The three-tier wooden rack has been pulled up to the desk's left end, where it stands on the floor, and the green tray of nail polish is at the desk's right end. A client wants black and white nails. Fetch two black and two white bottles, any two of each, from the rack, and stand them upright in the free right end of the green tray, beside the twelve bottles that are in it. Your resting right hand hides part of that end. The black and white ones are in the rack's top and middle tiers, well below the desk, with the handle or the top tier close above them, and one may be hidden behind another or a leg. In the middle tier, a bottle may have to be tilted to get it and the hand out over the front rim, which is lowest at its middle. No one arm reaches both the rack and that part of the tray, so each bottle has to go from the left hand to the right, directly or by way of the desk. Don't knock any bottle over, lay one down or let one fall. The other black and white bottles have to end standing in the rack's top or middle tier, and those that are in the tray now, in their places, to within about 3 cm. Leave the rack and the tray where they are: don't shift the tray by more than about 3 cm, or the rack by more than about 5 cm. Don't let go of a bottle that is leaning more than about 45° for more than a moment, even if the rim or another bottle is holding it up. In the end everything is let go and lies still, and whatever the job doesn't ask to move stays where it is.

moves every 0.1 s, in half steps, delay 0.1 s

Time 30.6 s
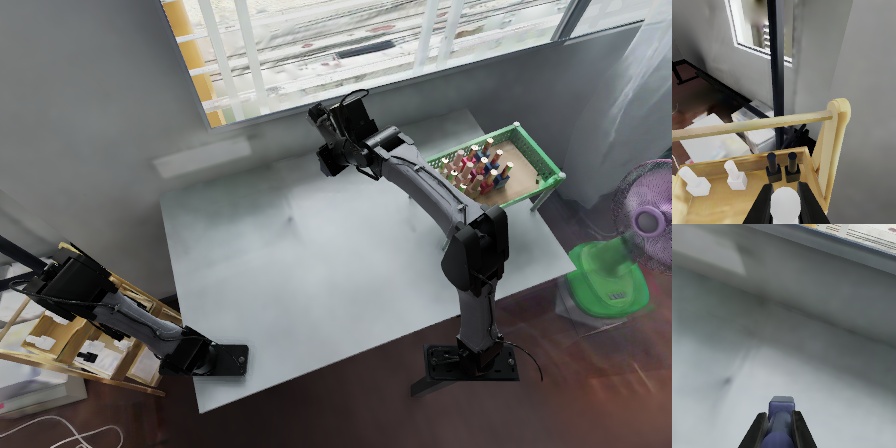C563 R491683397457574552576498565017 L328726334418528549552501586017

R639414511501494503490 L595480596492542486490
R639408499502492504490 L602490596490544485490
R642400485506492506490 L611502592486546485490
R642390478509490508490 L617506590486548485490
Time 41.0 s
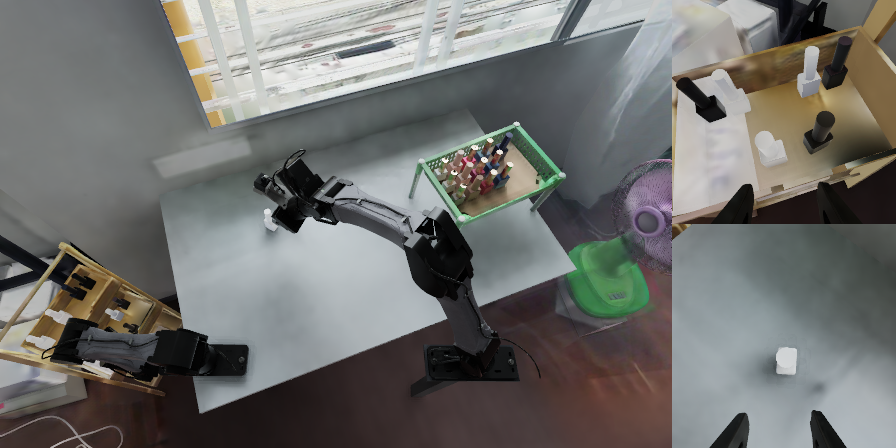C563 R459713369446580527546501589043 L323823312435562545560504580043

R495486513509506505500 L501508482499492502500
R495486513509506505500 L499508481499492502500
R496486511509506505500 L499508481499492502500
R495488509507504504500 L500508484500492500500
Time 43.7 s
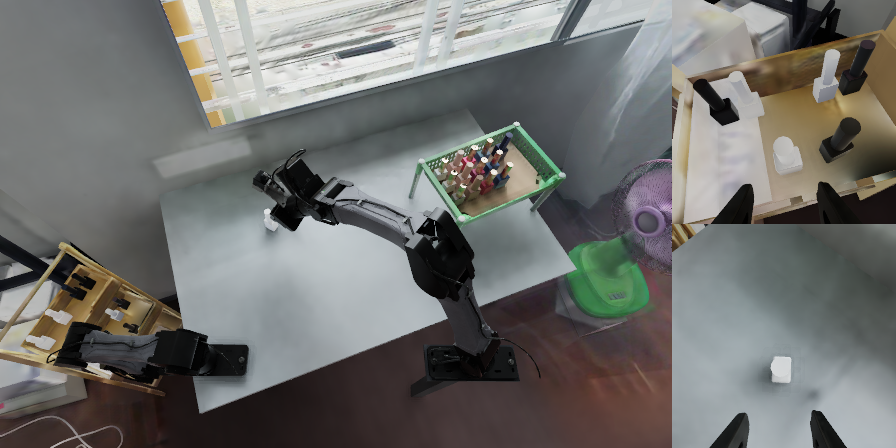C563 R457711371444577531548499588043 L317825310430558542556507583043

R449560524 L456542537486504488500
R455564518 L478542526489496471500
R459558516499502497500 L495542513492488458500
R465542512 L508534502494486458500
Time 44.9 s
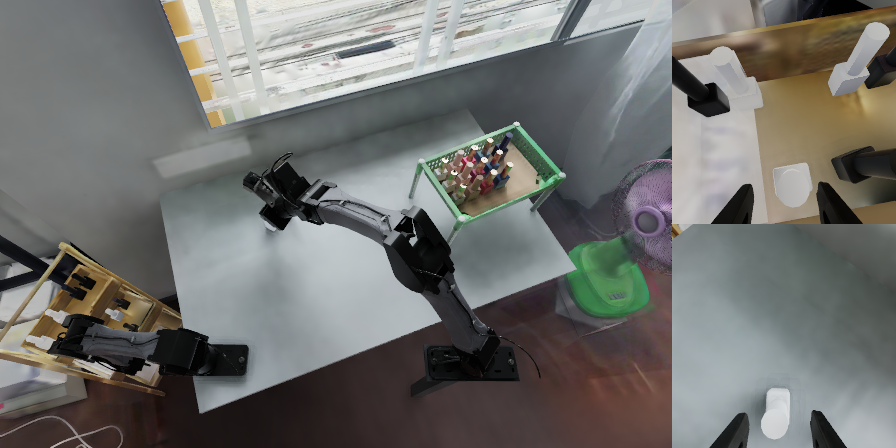C563 R450719376445577533550499587043 L312834312440572535551501586043

R492516498 L487488511
R496502500 L487490506
R496492502 L489492503
R498492503 L495496501
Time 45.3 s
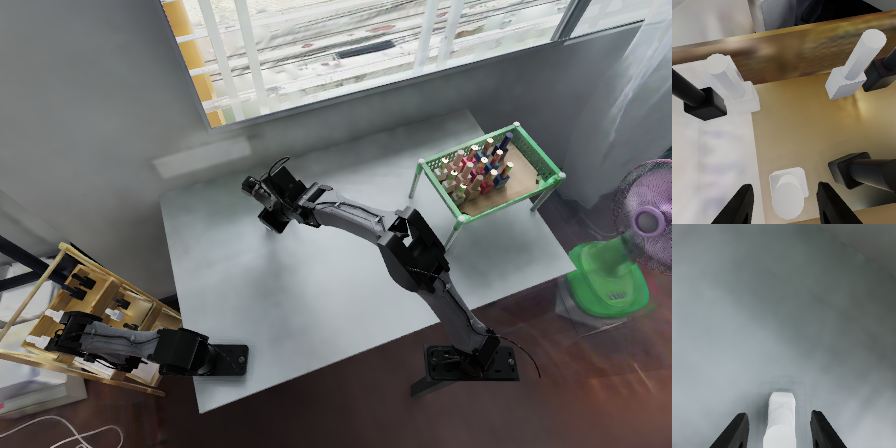C563 R449722376446578532549499587043 L311833314442573535552501586043

L496496500
L496496500
L496496500
L496496500
L496496500
L496496500
L496496500
L496498500
L496498500
L496496500
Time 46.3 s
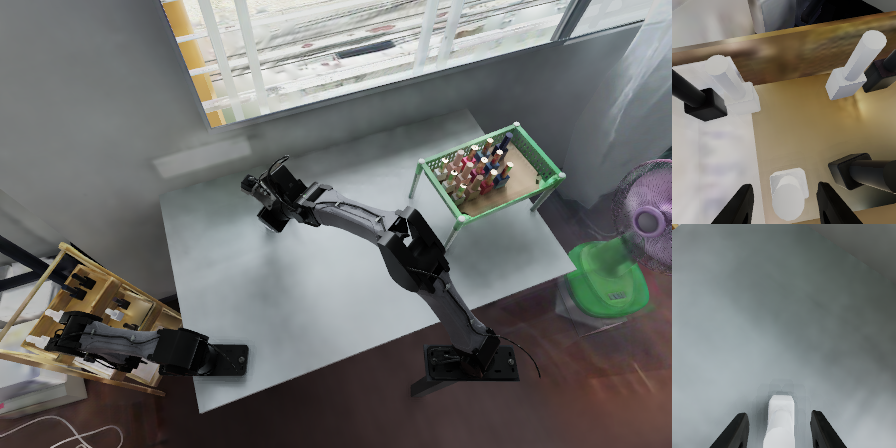C563 R448722376445577532549499587043 L311833314442573535552501586043

hold
hold
hold
R503500499500500500466 L499498502500500500466
R503500499500500500466 L499498502500500500466
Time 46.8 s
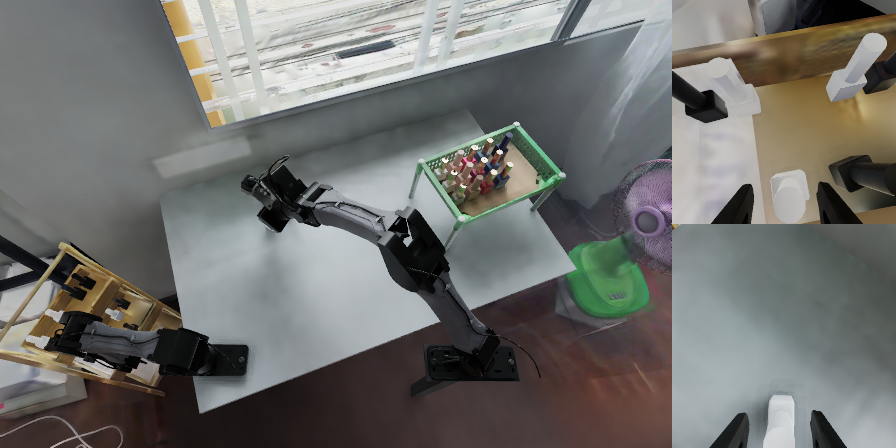C563 R448722376445577532549499587043 L311833314441573535552501586043

R503500499500500500483 L500498500500500500483
R503502499500500500493 L503502499500500500493
R503500499500500500493 L503502499500500500493
R501500498500500500493 L502502501500500500493
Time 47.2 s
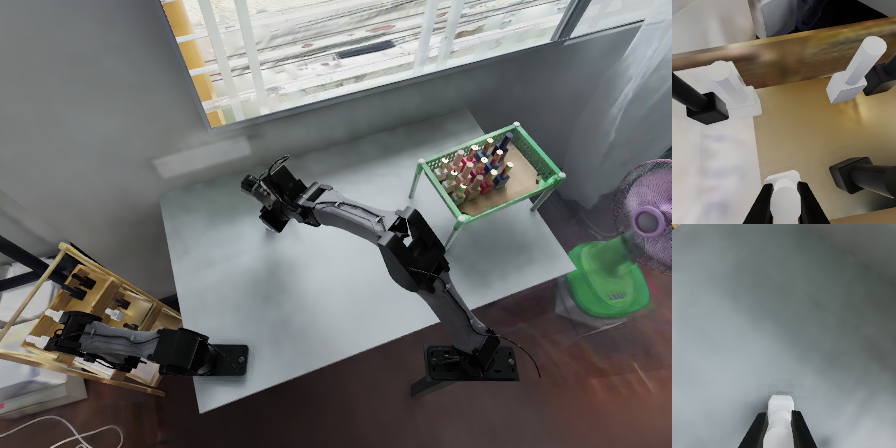C563 R448722376445577532550499587017 L310833314441573535552501586017

R501496498 L502498501503500502490
R503492499 L502494501508502507490
R504478500 L503488502515506513490
R505464499 L509482508523510520490
R510446499 L521484503528512523490
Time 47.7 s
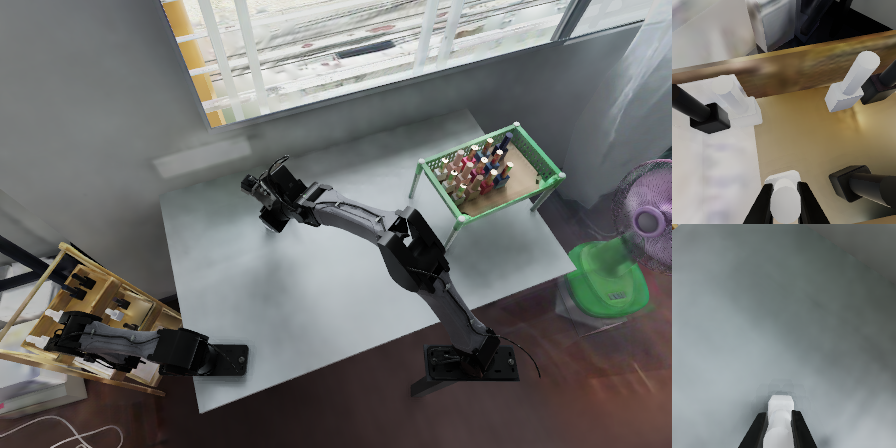C563 R448722376445577532550499587017 L308830315438569537553501585017

R514430499499502502490 L537492500531514522490
R520414502501504503490 L549494498531516522490
R525400505504506505490 L550486501533520523490
R531386511505508507490 L553480505532524525490
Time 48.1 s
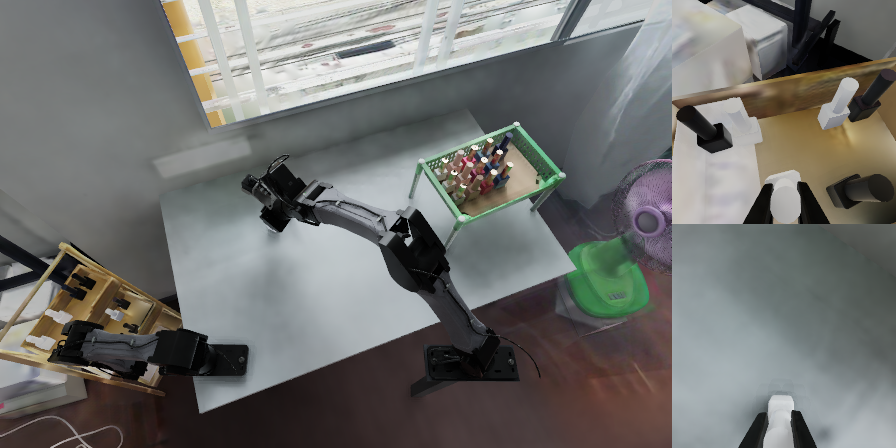C563 R450721375447579531550499587017 L308826314432556548557498582017

R534378513507508508490 L554476506530526524490
R538382515507510508490 L554468506526530522490
R541392512507510508490 L554462506525534521490
R545400510505510507490 L553454505522536517490
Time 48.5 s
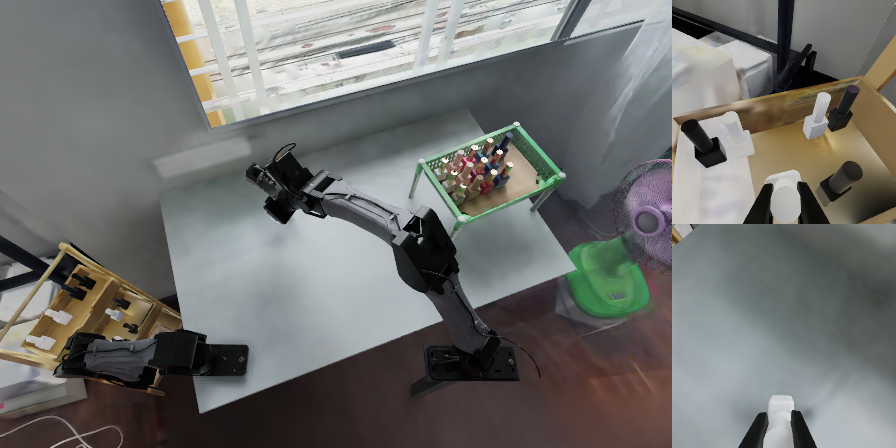C563 R454711377447578534553499585017 L311821313431541560564495576017

R548408509503510506490 L560456504517538514490
R554418506502510504490 L563454506514534508490
R557428505502510504490 L554444506512532507490
R561436503501510503490 L546438504510526506490
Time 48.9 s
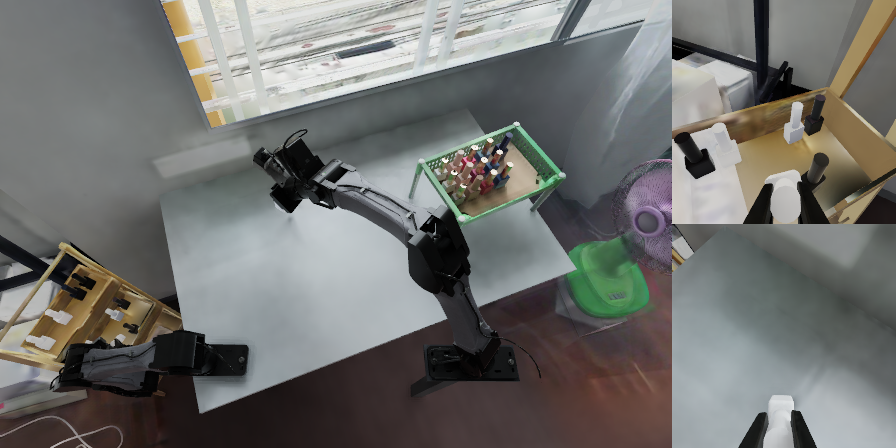C563 R458702379446576537556499583017 L317816312437533570572492568017

R561440503501510503490 L544438500510520503490
R553444500501510503490 L542450499508516502490
R545450498502508501490 L543464502507512500490
R535458495 L537476503505510499490
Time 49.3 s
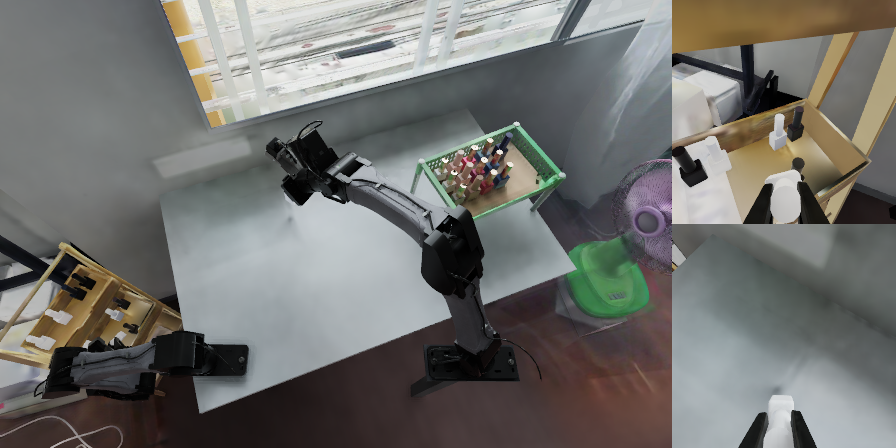C563 R466695382447575541561499580017 L322806312443530576578490562017

R532464493 L536482502505510499490
R529466494500504500490 L528482500505508499490
R529466494 L524480498505508499490
R529462494501504503490 L523480500505506499490
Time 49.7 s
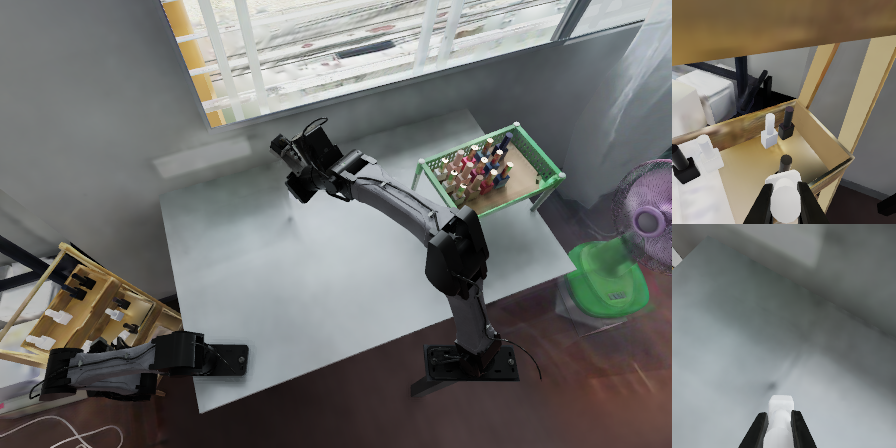C563 R468694382448575542562499579017 L325804312445530578579488561017

R529460494 L525480501505508499490
R525462493 L522486501505506499490
R518464492 L521490500504506500490
R515468490 L518494501504506500490
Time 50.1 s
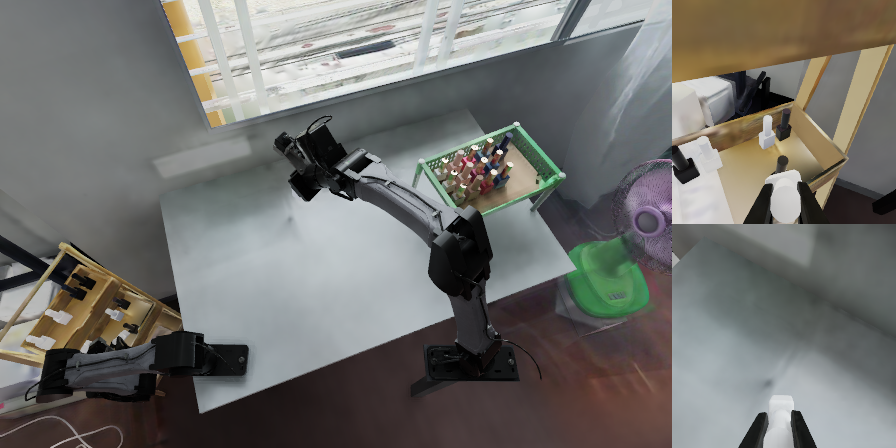C563 R470693383449575542563499578017 L326802311445530578579487560017

R515470490 L518496501504506500490
R515470490 L517496503503506499490
R512472491 L517496503503506499490
R509480496 L515496502503504499490
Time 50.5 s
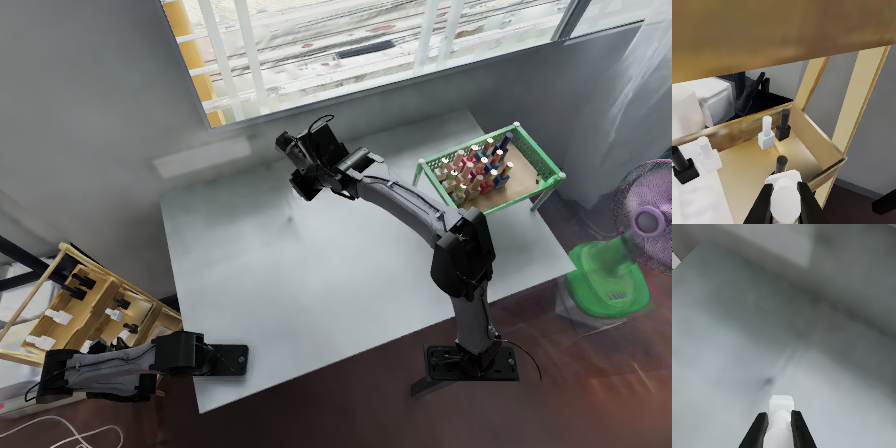C563 R471691382448574543563499578017 L327801311446529579579487560017

R505494499 L511498502
R503508499 L506500501
R500510500 L503500502
R497508501
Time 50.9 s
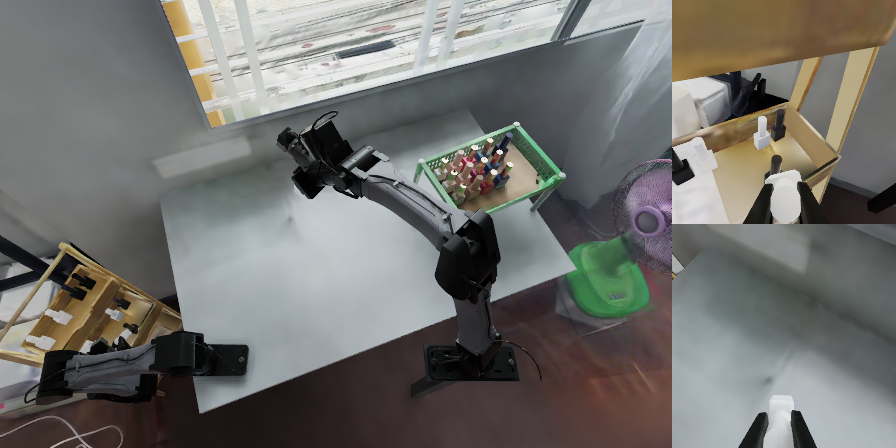C563 R472688382448574544563499577017 L328801311447529580580486558017

R497506501
R497506501
R496506502
R496506502
R497506501
R496506502
R497506501
R497506501
R497506501
R497506501
R497506501
R497504501
R498504503
R498504503
R499504502
R507498504 L501492505499502497490
R514492508500502500490 L503484511500504496490
R540482518499506497490 L506454526501510491490
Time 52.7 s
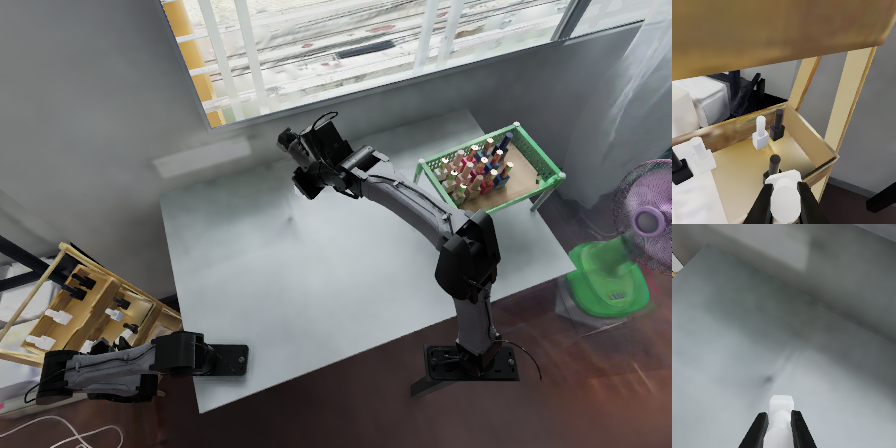C563 R473688382448574543564499577017 L329801311447529580580485558017

R562472529499508497490 L502426540500514488490
R594454538498510496490 L505394563497522485490
R613432540499510497490 L513382574497526482490
R626408533500508500490 L529378579495526481490
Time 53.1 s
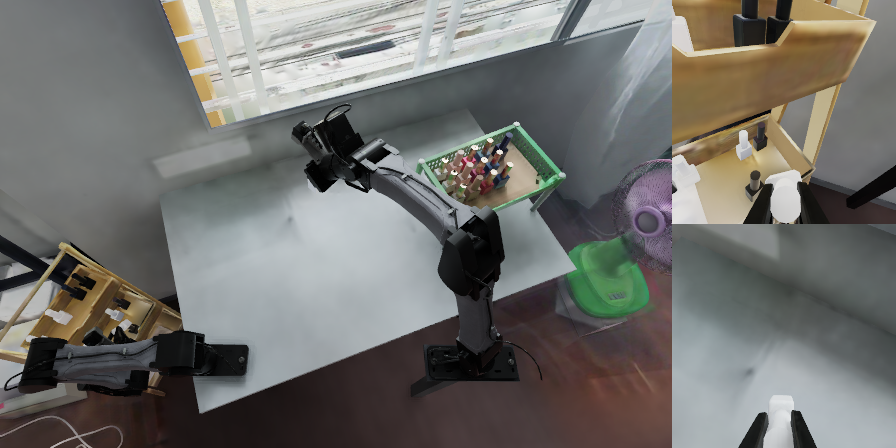C563 R483689388454577545569499572017 L331787318455531584584482552017

R632390523503504502490 L538382578492526482490
R634380508505502503490 L549388579493526484490
R634376496507500504490 L551390580492526486490
R633378486507498504490 L554394582493526489490
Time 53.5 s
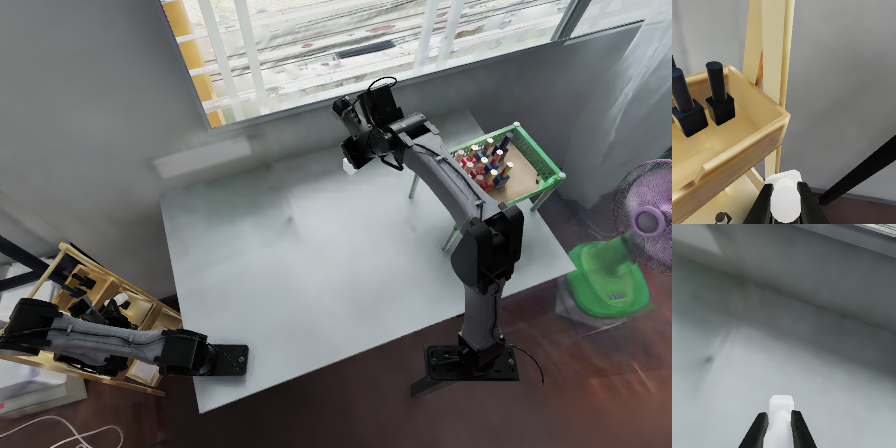C563 R505682398460578548577499564017 L336763332470533589591480538017

R631386481507496504490 L559396582494526490490
R633394473506494506490 L561398583495526493490
R631400465506494506490 L564400581494526494490
R629402456506494506490 L569402581492524493490
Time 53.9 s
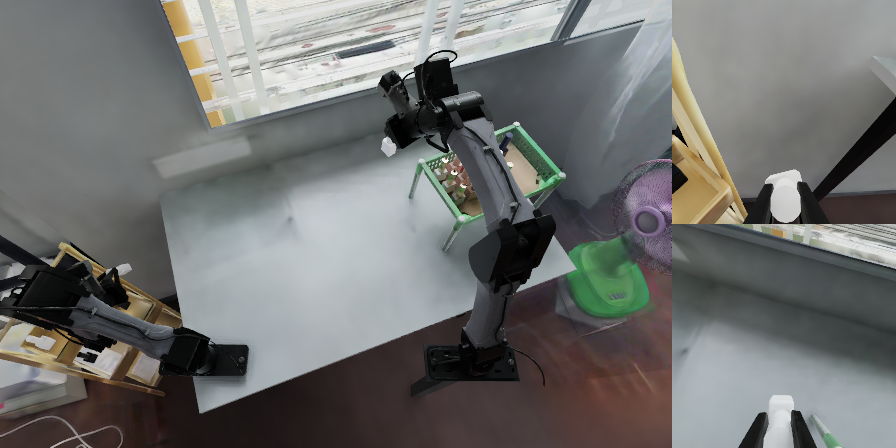C563 R526671402463577551580499560017 L343744345483533593596484523017

R624402449509492508490 L571404580491522492490
R623406439511492509490 L579408575486516492490
R620412431513490510490 L583414573482512492490
R618416427516490509490 L593424567475508495490
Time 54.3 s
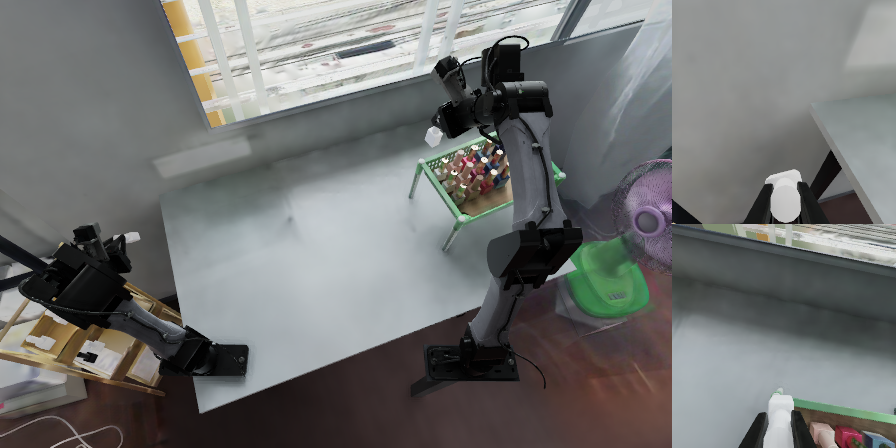C563 R554662401465576555584501554017 L357721362498532595600492505016

R612420426517490510490 L598434563470506496490
R608432428517492510490 L610456557464506498490
R606442432520492509490 L620476548459506499490
R600464447518492508490 L630502535456510500490
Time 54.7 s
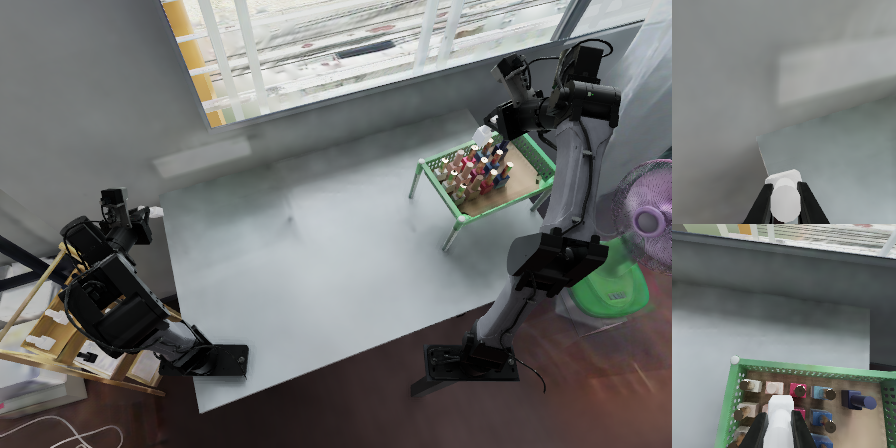C563 R580656396466572560588502548017 L378708374508540591600496493016

R595480463517492507490 L633516526454512504490
R578508492511492504490 L633520517459516507490
R569538521507494504490 L635516511464520511490
R554566547501494503490 L631508504471522514490
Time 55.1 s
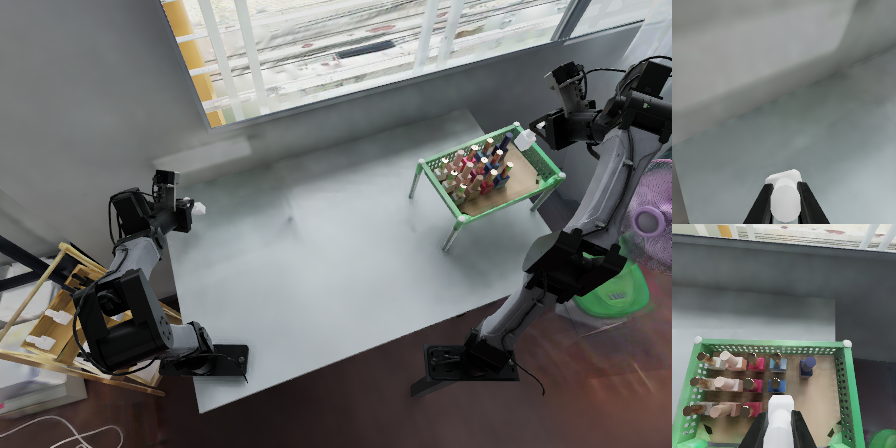C563 R601657392469569566591500542017 L405711379522557579597495477016

R545574563500494500490 L627500499478524515490
R531576562498494499490 L618496496485522514490
R525576556499496497490 L609494496488522514490
R519568543500496493490 L595498495490518513490
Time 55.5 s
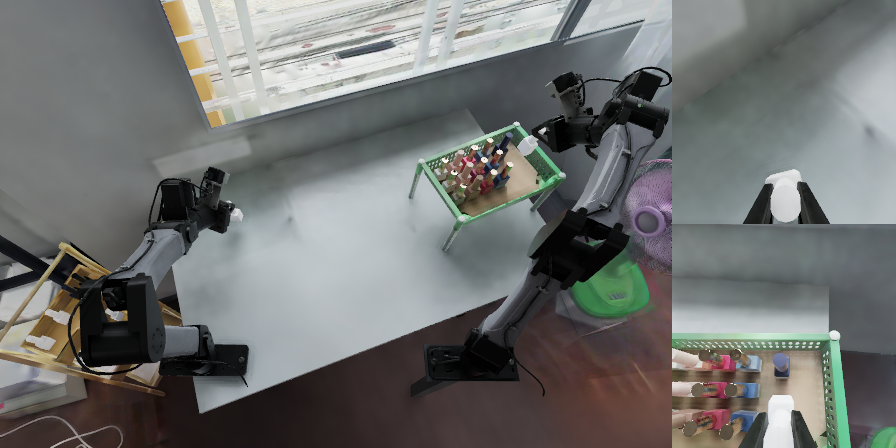C563 R609669400469571563591503542017 L427714378532566568592497460016

R513564533500496493490 L584502498493516512490
R504560525498494492490 L567514499494512510490
R498560520497494494490 L555524501494510510490
R494552515496494495490 L537524508496504507490
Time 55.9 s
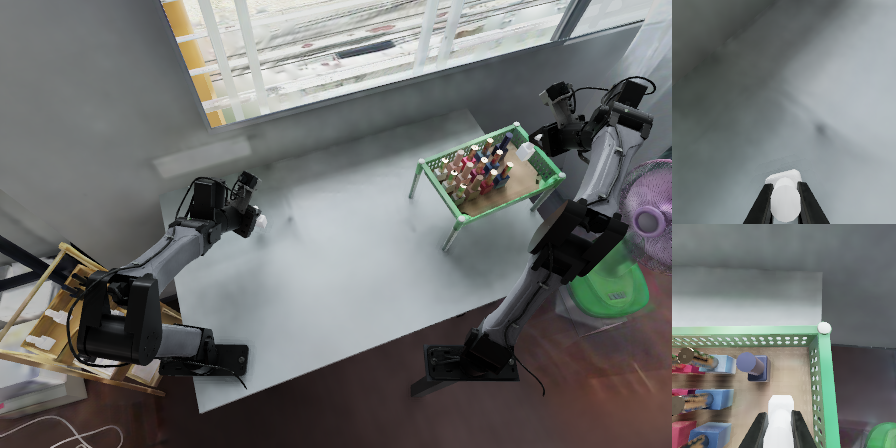C563 R613682405472574561591502540017 L445717374539571559584499446016

R494542510498494496490 L528522511499502506490
R493532508499494497490 L516518516
R491528504499492497490 L511516518505498503490
R489520503499492497490 L504514514505496503490
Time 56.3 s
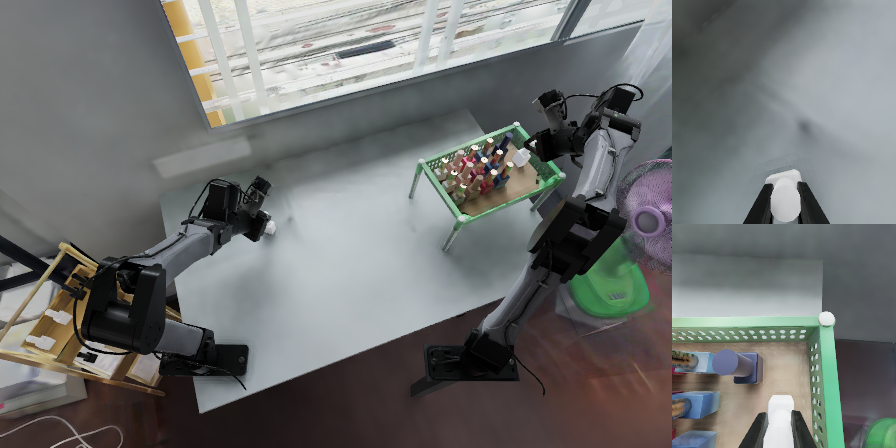C563 R614689406473576559592501540017 L450722374540573555582499442016

R486514504501492498490 L502512513505496503490
R485510503500492500490 L500506512503496502490
R486510501500492500490 L499506509
R485508498499492502490 L499506509
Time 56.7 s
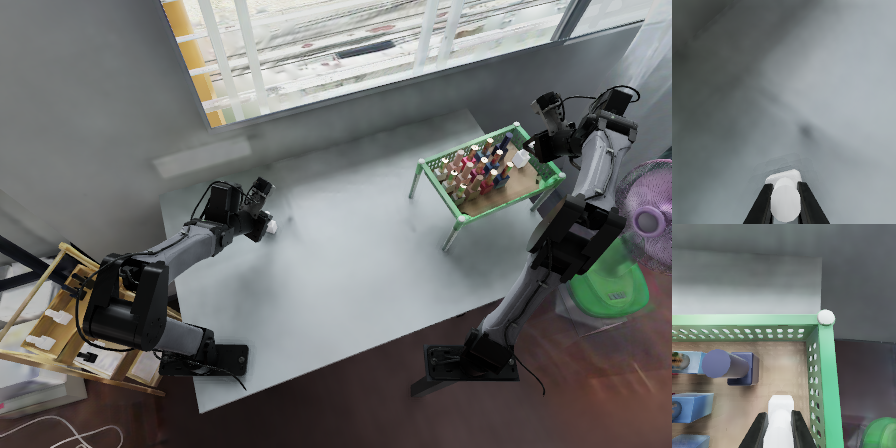C563 R614690407474577559592500540017 L450723374540572556582500442016

R485508498499492502490 L499506506
R485508498499492502490 L499506506
R485508498499492502490 L498506503
R486508496499494502490 L498506503
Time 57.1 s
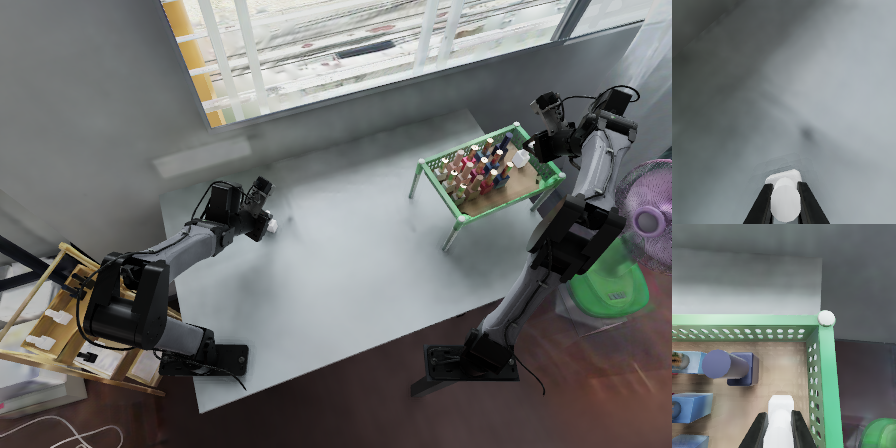C563 R614690407474577559591499541017 L450723375540572557582500443016

R488508497 L497506501
R489508496 L498506499
R490508494 L497506498
R490508494 L497506498
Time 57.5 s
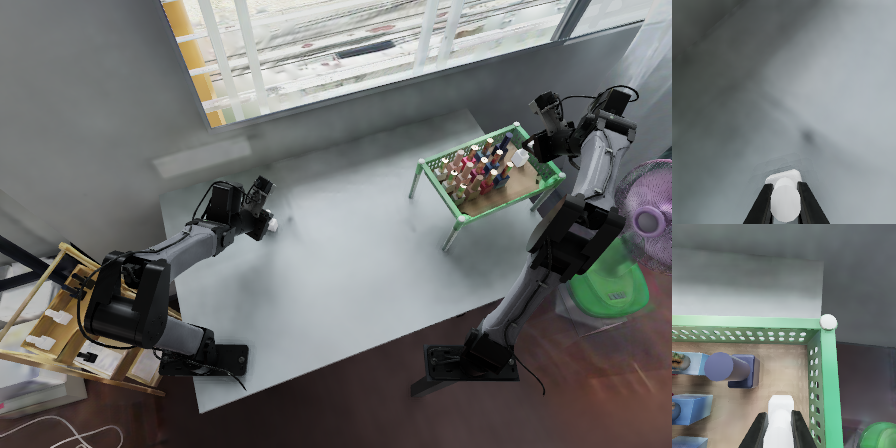C563 R614690408473576559591498542017 L451723376540571558582500443016

R490508494 L498506496
R491508492 L498506496
R492508493495500504490 L498506496
R492508493495500504490 L498504496
R492508493494500503490 L498504496
R492508493494500503490 L498504496
R492508493494500503490 L498504496
R492506493 L498504496
R492508493 L498504496
R492508493 L498504496
R493506492 L498504496
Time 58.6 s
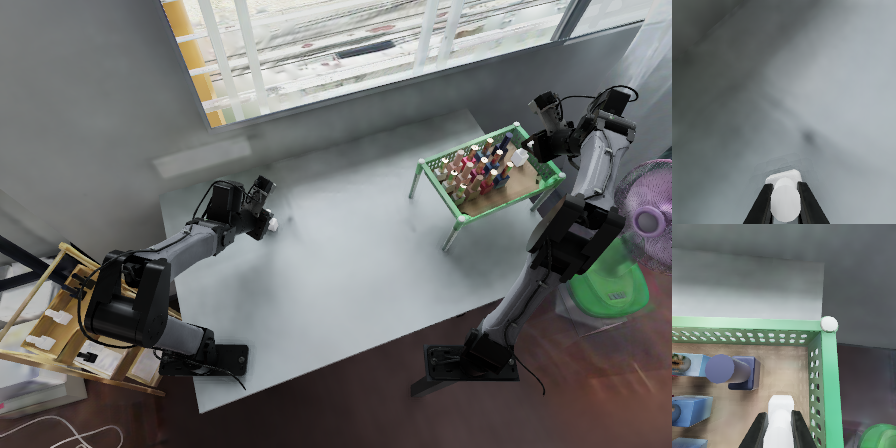C563 R613690408473576560590498543017 L451723376539571558582501443016

R493506492 L498504496
R493508492 L498504496
R494506494 L499502497
R494506494496500502519 L499502497499500502529
R494506494496500502519 L499502497499500502529
R496504495496500502514 L501500498500500500520
R507494500 L508484509507502495500
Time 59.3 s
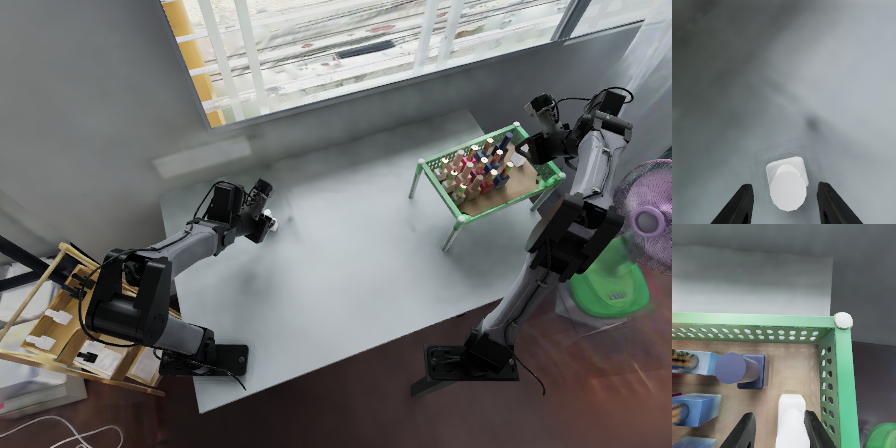C563 R611692407471577557590501544034 L449725374536575555583501445043

R512490503 L511480513510504494500
R514490504 L511480513510504494500
R513480505506502497500 L509470512510504494500
R514470508509502496500 L508462509511502493500
R511452504509500496500 L494442503511498493500
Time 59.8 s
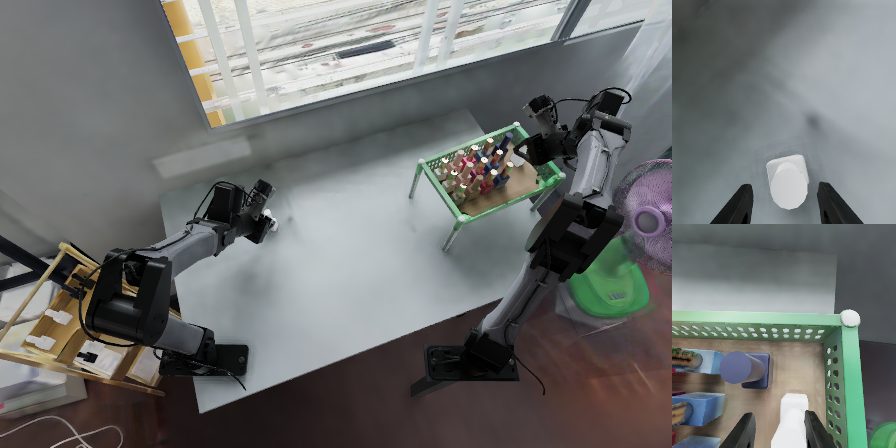C563 R611692406471577556590502544034 L449726374535576555584501445044

R507438500511500497500 L478422499510496490500
R487418490511496502500 L438418495510482487500
R468408484513490505500 L405426494505470484500
R430400485517484510500 L368454498503456483500
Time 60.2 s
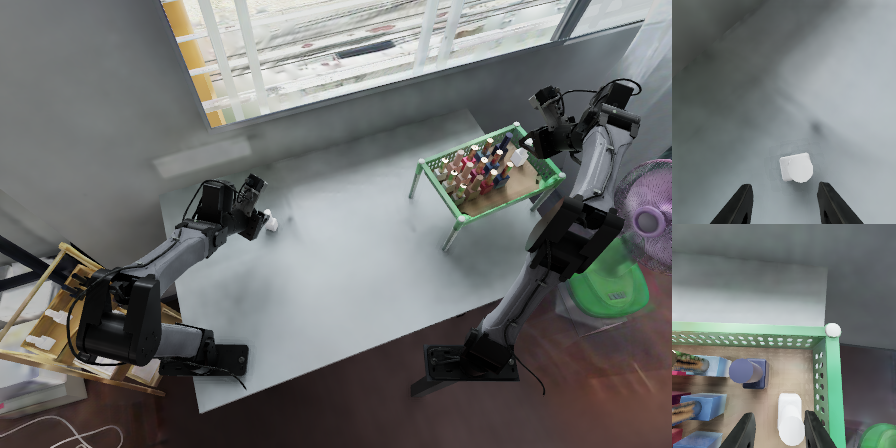C563 R612686407472576559590499544034 L446718374536572560585501447044

R400398486520478514500 L352482496501448478500
R363410490518472513500 L344510494501442475500
R338408492521470512500 L342528490502442473500
R331428493516472509509 L343524495508442474500
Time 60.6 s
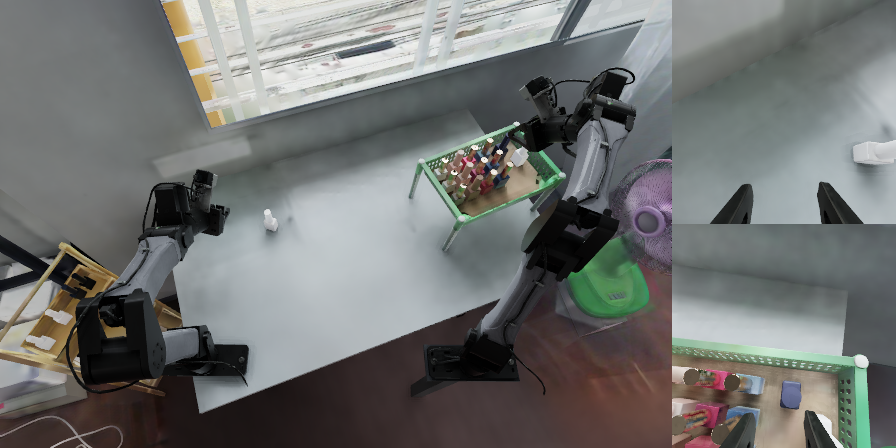C563 R598678407462572558585502553034 L417714374519569570598495479044

R337450494511476504509 L343520504514444476500
R347472502509480501505 L346530499517444478500
R355488504505482496500 L347538493519446479500
R365496503505486491500 L350546483520448481500
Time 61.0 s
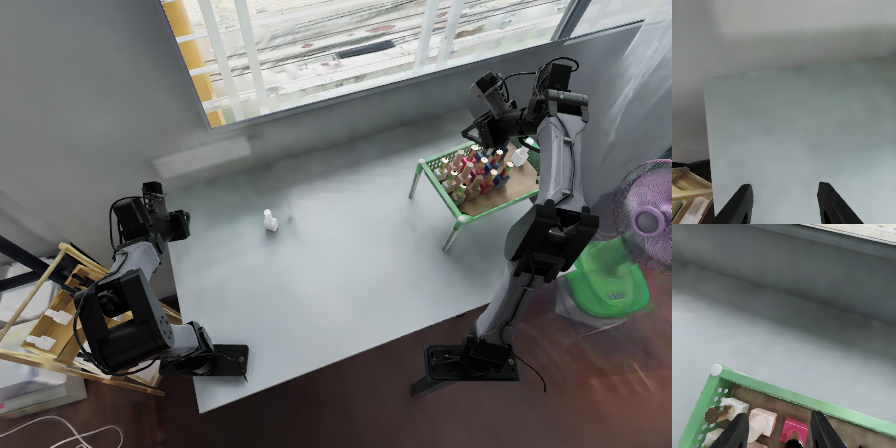C563 R570676406450571549574506567043 L390721371501567575598485513044

R369498503507490488500 L352546477522448482500
R374508499507492488500 L363558465521450484500
R375506497507494488500 L375568453518452485500
R376504495509494492500 L396584440513454485500
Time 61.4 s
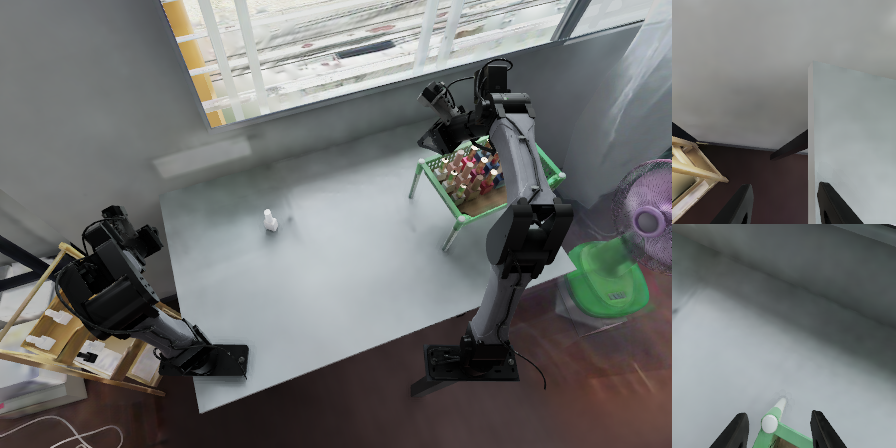C563 R548682405448575540566506574043 L369732366486566574589476538044

R376504495511494493500 L410592432508454486500
R376514491512494495500 L430602425502456485500
R375518488511496497500 L442610420498456487500
R375524486510494499500 L452618415493456489500
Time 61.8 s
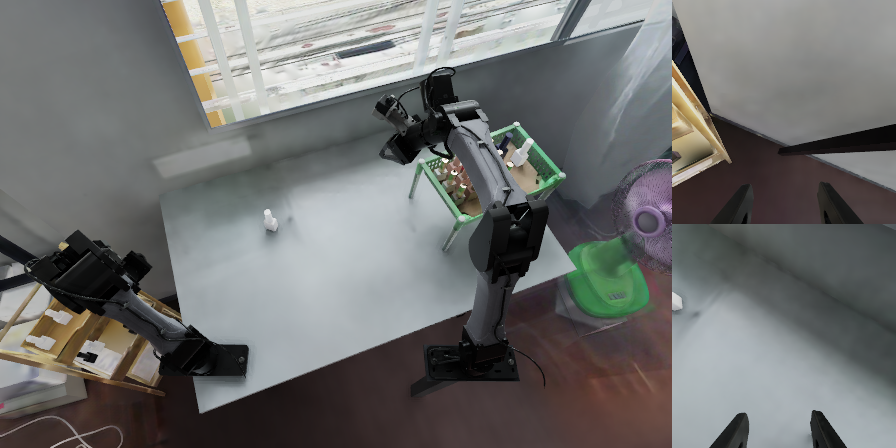C563 R522688400448579533558504581043 L354753352475570567571467562044

R373522485512494500500 L460626410487454490500
R373528480511494502500 L465628408484454495500
R373540476509494501500 L463630412482454499500
R376544470509494501500 L456630420483456506500
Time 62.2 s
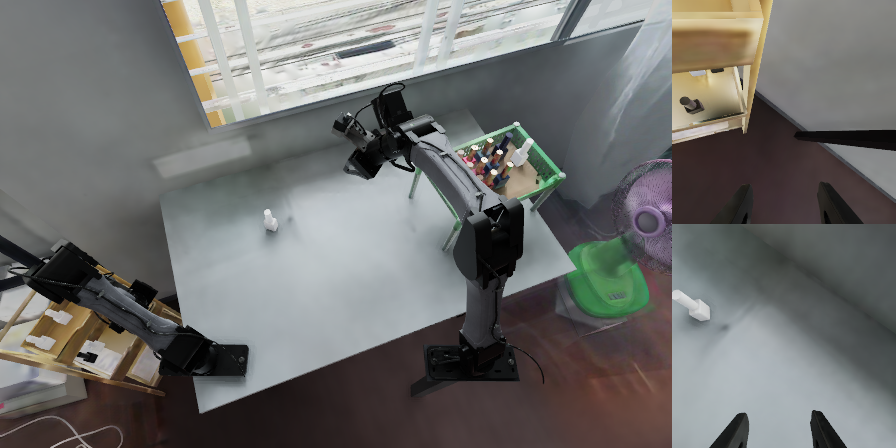C563 R503692393447579529551503586043 L353774338471579555555467577044

R376542468510492503500 L448628426483456513500
R379540465511494504500 L441628434484458523500
R382536464510496506500 L440628440484458528500
R394534467510498506500 L426616455484458539500
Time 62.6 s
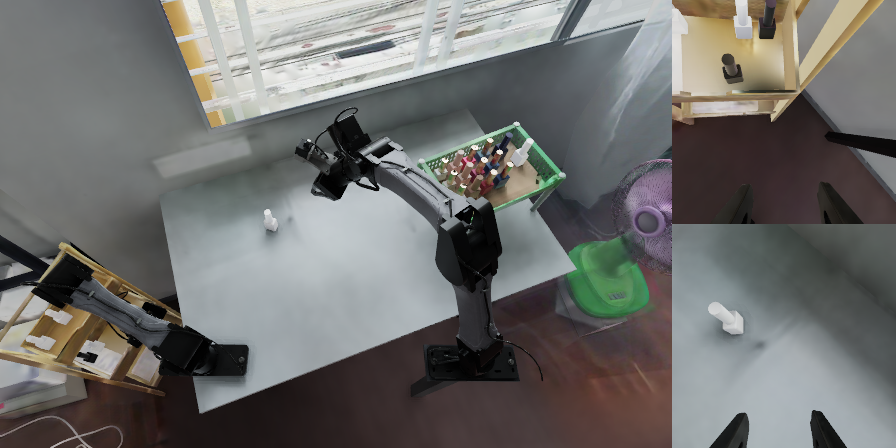C563 R480702382445580523541502591043 L351802326463585537538477590044

R401530471509500508500 L414602465486458548500
R420524479509504508500 L404572479490460554500
R430520485509506508500 L404548491490464557500
R447512492509508508500 L416520498494470550500
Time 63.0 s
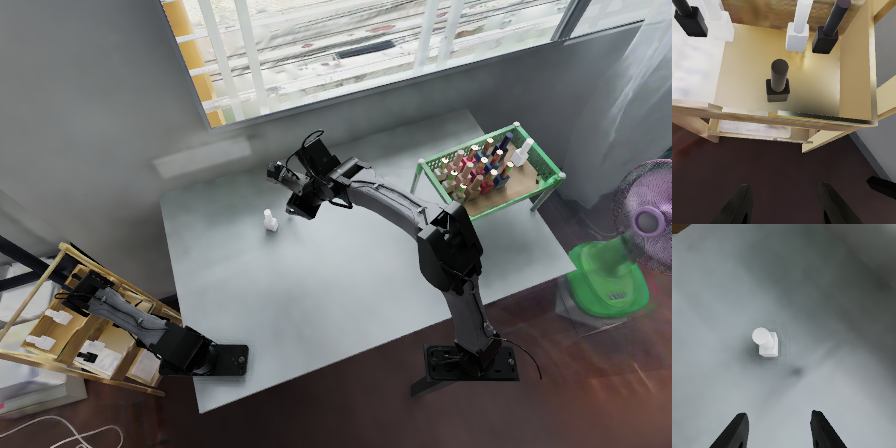C563 R466708373444580520536502593043 L340822322442578523526490596044

R457508498509508508500 L426504497496474544500
R469504505509508508500 L450496490496478530500
R478502510509508508500 L467496486499482522500
R485500514509508505500 L486496485499486513500
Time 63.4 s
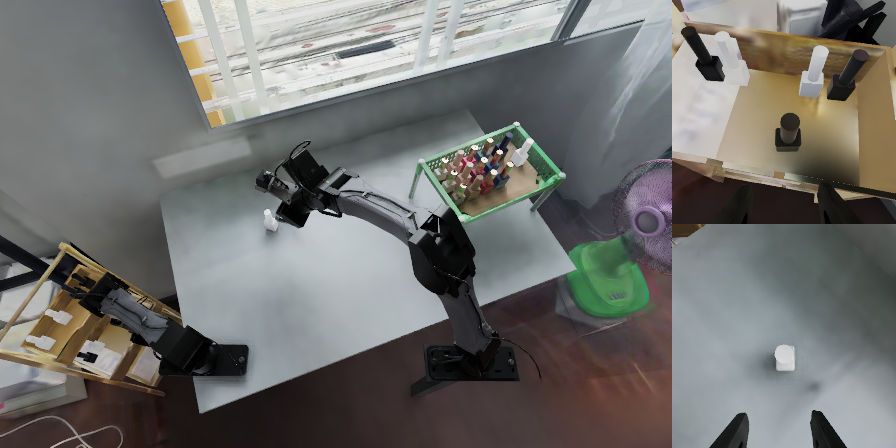C563 R460710370443579521537502593043 L328824324426565517519496598044

R487498515509508505500 L496498484499488509500
R488494514509506505500 L502498485499490506500
R488492514508506507500 L501498487500492504500
R488492514508504507500 L503500488500494504500
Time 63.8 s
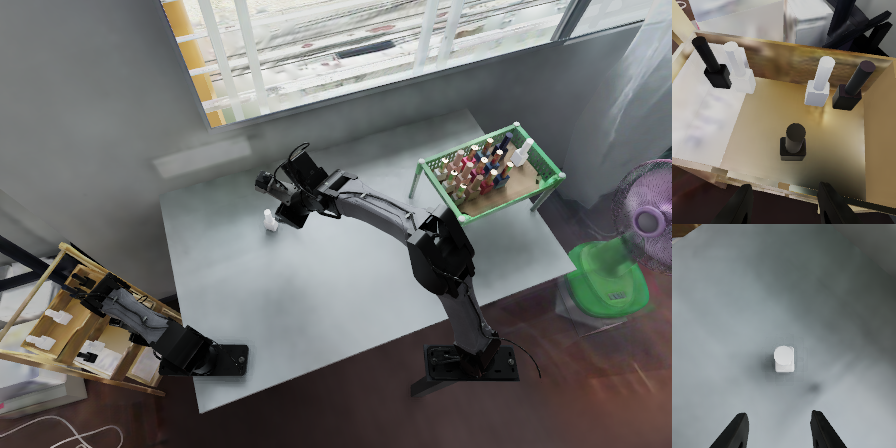C563 R460711370443579522538501593043 L327824323424563514516498599044

R488492514508504507500 L503500488500494504500
R490494510506504506500 L502500489501494503500
R493498508505504503500 L500500493
R498500503 L498498496
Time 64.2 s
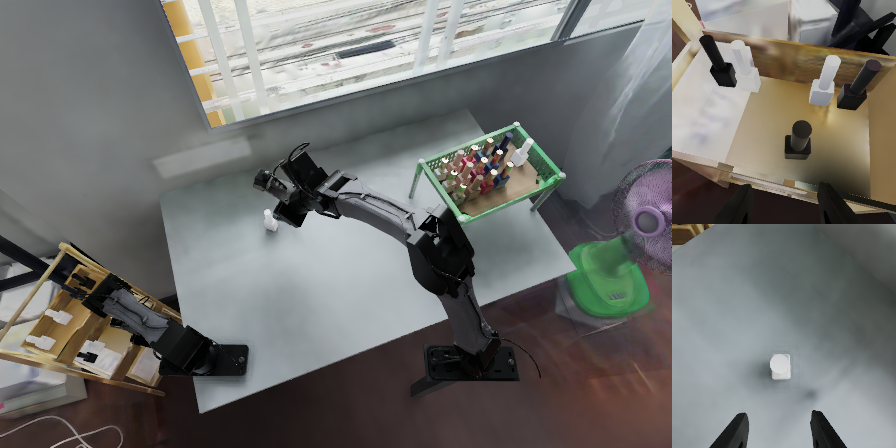C563 R459710371442578525539500592043 L328824322423562512514498599044

hold
hold
hold
hold
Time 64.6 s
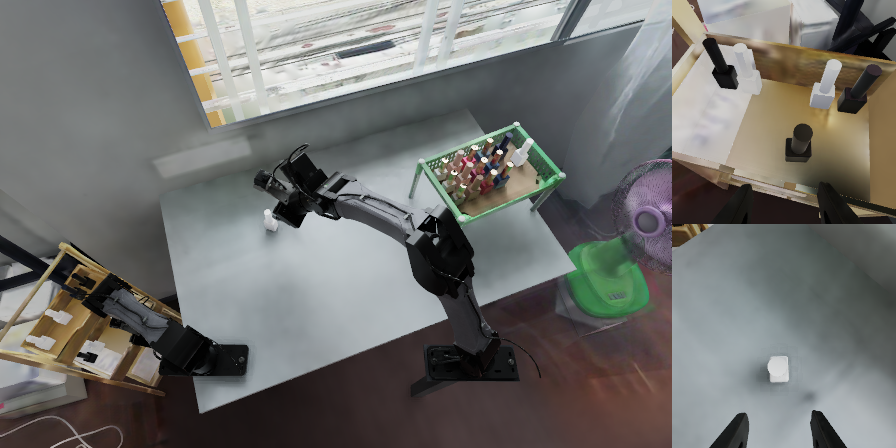C563 R458711372442577526540499592043 L327824322422561512513498599044

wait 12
R495504501 L493506505503500502500
R489510503 L485514510506498501500
R475522507 L466522520511496502500
R462534510500498500500 L451528525514496499500
R452544516 L447532525509498492500
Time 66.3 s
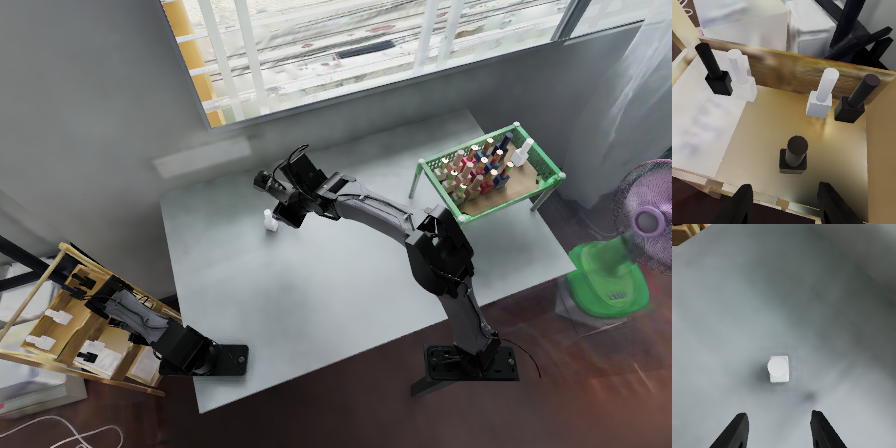C563 R458711372442577526540499592043 L324825324420559513513495599044

R448542518 L451538518503500483500
R452530519 L471540506490506473500
R456518521504500505500 L488542500480512466500
R462508518503500506500 L506534497479514465500
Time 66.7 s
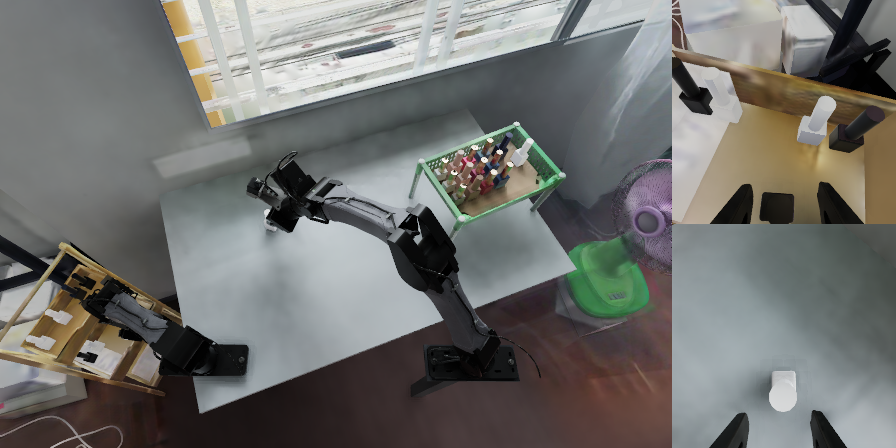C563 R453720373444579524538500592043 L315829328421560514512492599044

R469506517503500506500 L502518501480514470500
R477502512 L488496509487512483500
R480500511 L486492508491510488500
R481498510 L486490508495506493500
